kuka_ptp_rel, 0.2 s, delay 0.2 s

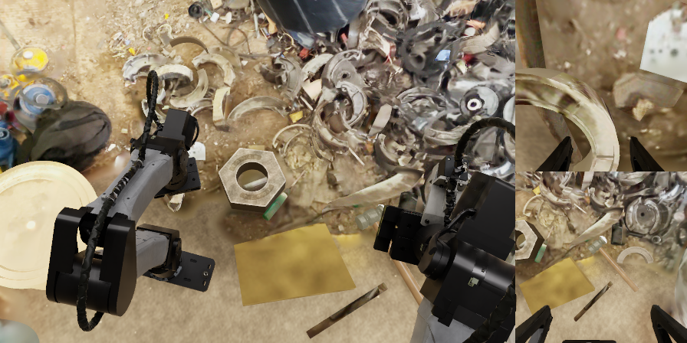R joints -13 77 97 -83 -7 -12, 272 -129 301, 41 20 -89, 42 -91 -1, 93. L joints 3 66 29 -47 -7 -25, 140 302 23, 4 16 -99, 81 -58 -6, 55. Camera -5 -50 928, 29 24 -93, 64 -77 0

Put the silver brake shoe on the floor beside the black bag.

L: PTP_REL {A1 0.07, A2 0.24, A3 0.14, A4 -0.10, A5 -0.15, A6 0.10}
L: GRIP(11.9)
